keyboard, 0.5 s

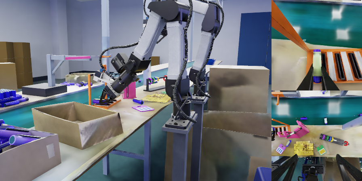R 108 -45 1357, -42 89 17, 39 1 92, 93. L -146 228 1001, -69 69 20, 29 1 96, 18. Camera 258, 0 18 98, 100 0 0

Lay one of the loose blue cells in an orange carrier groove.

L> z13
